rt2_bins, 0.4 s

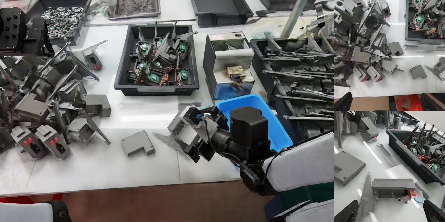R 272 -47 75, 65 65 -39, 76 -57 32, 95. L 270 278 316, 48 1 -88, 2 -100 1, 95. Camera -68 0 567, 63 2 -78, 2 -100 -1

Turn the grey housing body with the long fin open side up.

0 136 133 119 131 126 128 0 128 128 128 128 128 128 0
